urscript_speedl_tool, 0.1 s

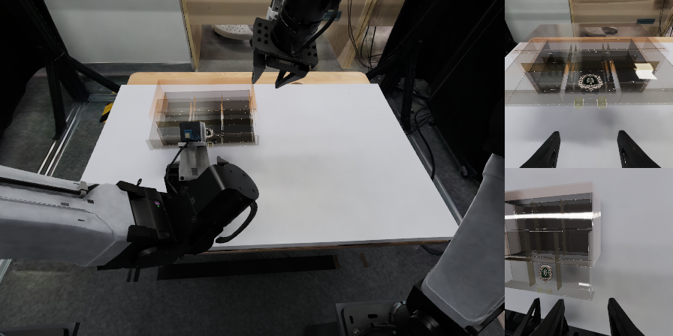R 36 269 391, -27 93 23, 96 26 7, 44. L -84 379 277, -9 39 92, 100 2 9, 57. Camera 460, 3 82 57, 100 -3 0

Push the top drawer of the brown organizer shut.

speedl(in_tool([0.000, 0.000, 0.000, 0.00, 0.00, 0.00]), a=5) # right
rq_move(136) # right
speedl(in_tool([0.031, 0.000, 0.067, 0.00, 0.00, 0.00]), a=5) # left
rq_move(98) # left
